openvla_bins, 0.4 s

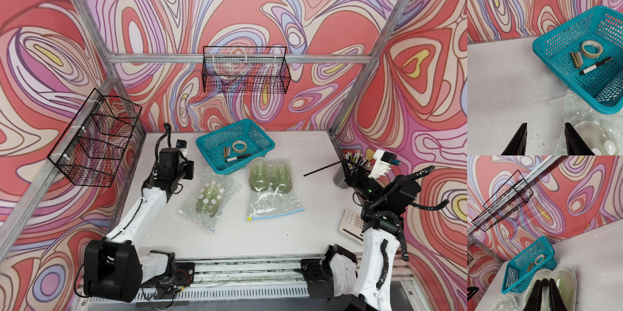R 385 24 689, -30 -69 66, 79 21 58, 6. L -193 35 837, 11 -24 97, 99 11 -8, 37. Camera 862, 1 -63 -77

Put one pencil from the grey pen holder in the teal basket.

69 105 168 98 95 139 0 128 128 128 128 128 128 105
